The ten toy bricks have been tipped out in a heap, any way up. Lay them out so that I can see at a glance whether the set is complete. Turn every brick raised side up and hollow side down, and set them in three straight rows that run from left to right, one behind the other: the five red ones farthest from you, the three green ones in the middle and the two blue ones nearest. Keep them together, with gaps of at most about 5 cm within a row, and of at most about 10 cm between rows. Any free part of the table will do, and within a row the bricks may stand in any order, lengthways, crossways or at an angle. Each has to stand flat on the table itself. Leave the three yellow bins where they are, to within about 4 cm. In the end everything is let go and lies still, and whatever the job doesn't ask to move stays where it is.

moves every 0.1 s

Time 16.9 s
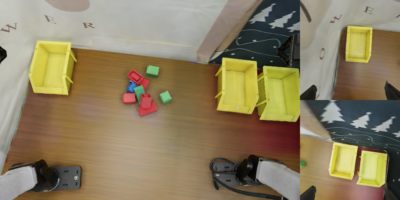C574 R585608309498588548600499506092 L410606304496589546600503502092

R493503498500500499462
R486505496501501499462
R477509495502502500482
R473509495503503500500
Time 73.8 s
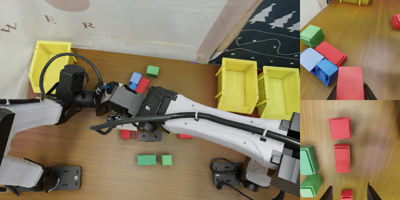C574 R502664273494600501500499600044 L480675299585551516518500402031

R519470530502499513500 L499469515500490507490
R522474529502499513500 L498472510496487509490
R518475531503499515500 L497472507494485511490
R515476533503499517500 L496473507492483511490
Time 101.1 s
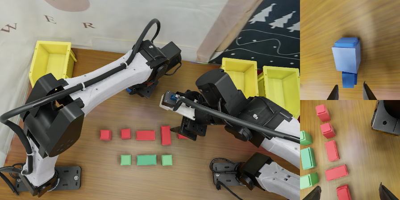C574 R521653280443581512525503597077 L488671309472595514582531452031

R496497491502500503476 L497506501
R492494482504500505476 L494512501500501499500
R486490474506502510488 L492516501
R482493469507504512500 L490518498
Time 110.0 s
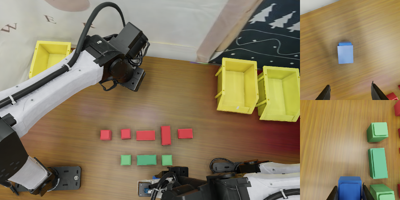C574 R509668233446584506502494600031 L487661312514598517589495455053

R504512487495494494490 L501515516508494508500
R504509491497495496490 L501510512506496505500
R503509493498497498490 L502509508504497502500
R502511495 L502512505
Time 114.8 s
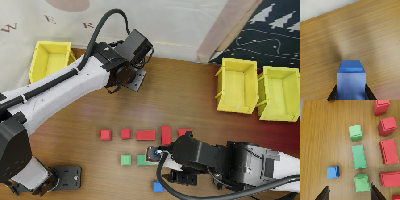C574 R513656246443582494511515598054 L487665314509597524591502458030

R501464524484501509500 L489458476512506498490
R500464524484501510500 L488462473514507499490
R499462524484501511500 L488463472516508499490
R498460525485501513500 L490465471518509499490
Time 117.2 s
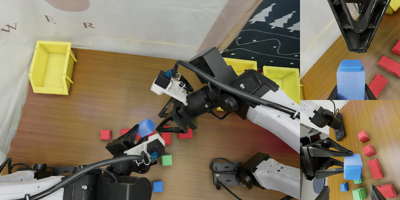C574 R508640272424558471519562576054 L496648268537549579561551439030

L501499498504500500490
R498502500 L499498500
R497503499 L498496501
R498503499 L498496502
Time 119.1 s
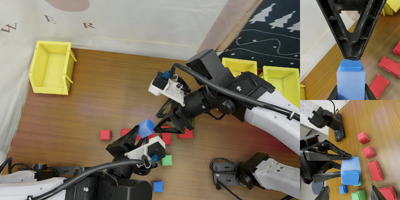C574 R506642272423558472518561577054 L496647268537546580561553441030

R487512494
R485514493497502499500
R486513494497503498500
R489512494497503497500
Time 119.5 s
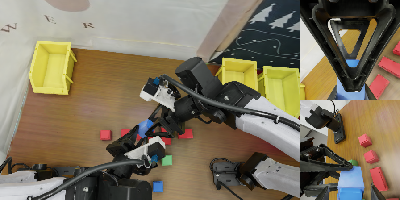C574 R501646270423557472517561577054 L496647268537546580561553441030

R493508496497503498500
R496506499498502498500
R499504500498502498492
R499502501499501499492
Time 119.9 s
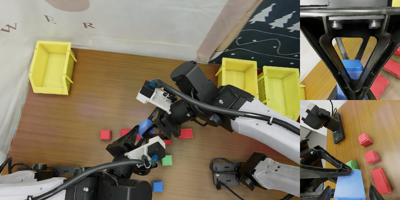C574 R500648269423558472519563576048 L496647268537546580561553441030

R499500501500501500460
R499500500500500500460
R499500500500500500470
R499500500500500500470
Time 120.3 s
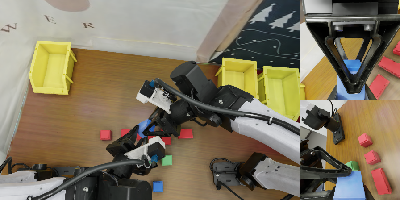C574 R499648269423558472519563576031 L496648268537546580561553441030

R499500500500500500470 L500500500500500500516
L500499499500500500516
L501496499499500499514
L502492499499500498500
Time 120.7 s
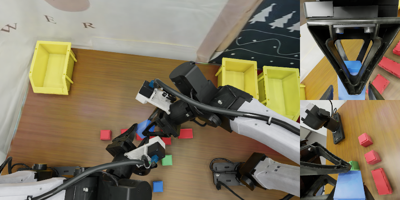C574 R499648269424558472520563575031 L496647268537546580561553441045

R500496501 L501483493499499495500
R499494502500500502490 L500475486498499493500
R502494510501499503490 L496467485498498491500
R504494519501499504490 L491463488498497491500
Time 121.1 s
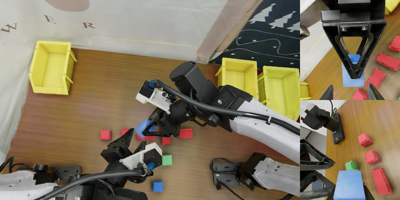C574 R500649270424558471520563575031 L493643263538548579559553439045

R508500528501498505490 L486468504496496493500
R510502535503498506490 L485474519493495496500
R508505517506497503490 L480481527487492499500
R505507497509495501490 L477487527483491502500
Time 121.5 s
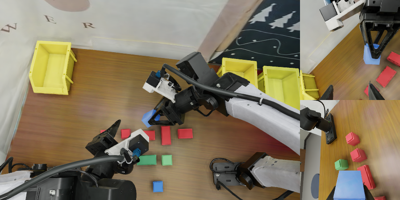C574 R503653277424558472522563574031 L485636269531553579565549441045

R499503476511493497490 L476491520480491501500
R497504465512492492490 L475494516478491500500
R491495463515491489490 L473497511477491498500
R489491467516492487490 L472499507476492496500
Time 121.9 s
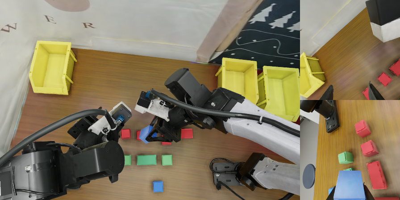C574 R501656264434568469517554583031 L473635277517570570571540442045

R489492470517493485490 L472500503477492493500
R486489474519494487490 L474500500477492491500
R490489487515498492490 L486499497483495492500
R491492487514498491490 L489499496484495491500
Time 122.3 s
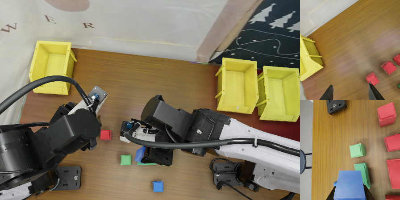C574 R499656252449582472514539591031 L462636278513582556580525445045

R491494482515497489490 L485500496483494490500
R490493485512497492490 L489498497487495491500
R489496484512497491490 L490503493487495490500
R489498480513496488490 L486510491484494490500
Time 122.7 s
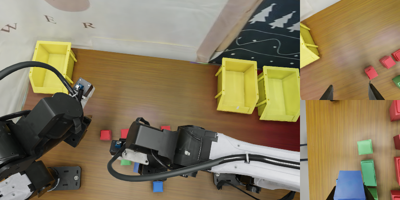C574 R497657243463590478510527596031 L456638279515587547587511451045

R489496484511497491490 L488509492487495492500
R489498486512497491490 L491510491489498493500
R490499484514496489490 L491510492490499494500
R488504480516493486490 L487510493492500496500
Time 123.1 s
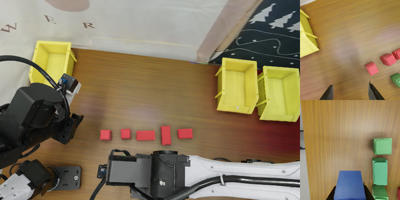C574 R496659234480597486505516599031 L450639278517590541591502458045

R489507481516492485490 L488510494495502498500
R491513490515494487490 L490510495496503500500
R493516495512496490490 L491509497496503501500
R495511500509498494490 L495508498496503501500
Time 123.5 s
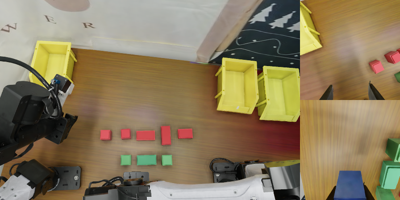C574 R495666228497600497497503600031 L446641278517590540591502458045

R496509503506499497490 L495508498497503501500
R495506504504500500490 L495509498497502501500
R496505504 L495508499497502501500
R496507503 L498505499
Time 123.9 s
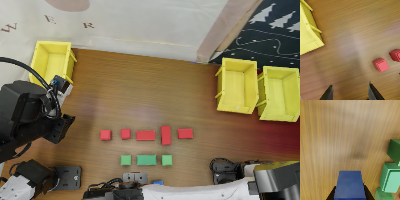C574 R494668228499600500496500600031 L444643278515591539590503457045

R497509503 L501503498
R500509503 L502503498
R502510503 L502503498
R501510503 L502503498
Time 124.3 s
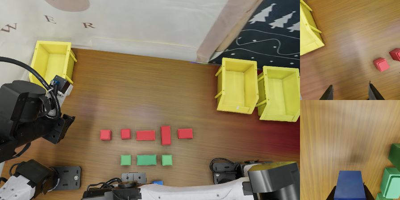C574 R493671228499600500497500600031 L444643278516591539590503456045

R501509503 L501503498
R502506503 L501502499
R502504503
R501503503
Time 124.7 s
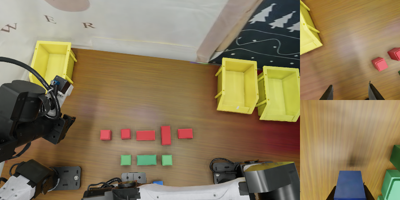C574 R493672228499600500497500600031 L444643278517591538589502455045

R502502503
R502505503
R501507503
R501505502
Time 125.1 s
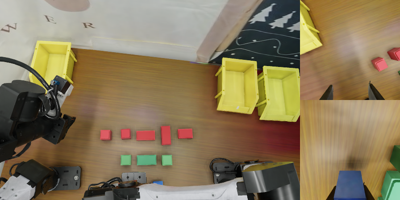C574 R493673228499600501497499600031 L444643278517591538589502455045

R501503502
hold
hold
R501506502
R501511503501499500490
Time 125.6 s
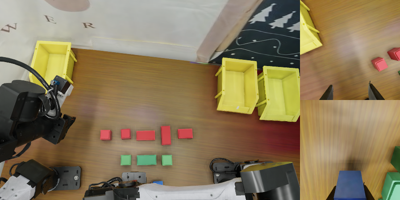C574 R493674229499600501497499600031 L444643278517591538589502455045

R502513503
R502513503
R502509503
R501505502
